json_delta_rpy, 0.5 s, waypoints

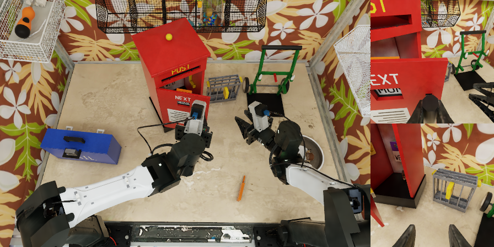R 379 -175 150, 79 57 -23, 58 -81 0, 40. L 327 -23 256, 94 -27 -20, -28 -96 0, 16. Camera -5 10 855, 45 2 -89, 1 -100 -2

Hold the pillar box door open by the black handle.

{"left": {"position": {"x": -67.2, "y": 62.9, "z": -0.9}, "rotation": {"roll": 1.0, "pitch": 0.6, "yaw": -40.3}, "grip": 0.12}}
